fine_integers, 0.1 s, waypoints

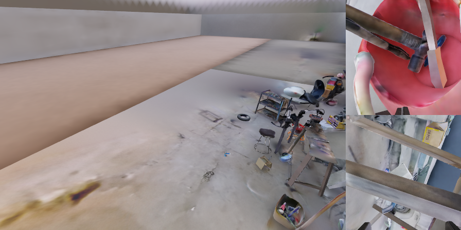R 18 4 599, 91 12 -40, 36 28 89, 69. L 99 503 450, -71 27 -65, 64 62 -45, 0. Camera 933 -3725 2513, -70 52 -49, 59 80 0
1787,402,59910,11954,17426,9209,6942,9877,50251,45018,-10870,-20021,1399,0

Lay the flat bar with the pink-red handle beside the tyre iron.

1422,1161,60624,12200,17399,9556,7006,9889,50260,45015,-10880,-20064,1400,0
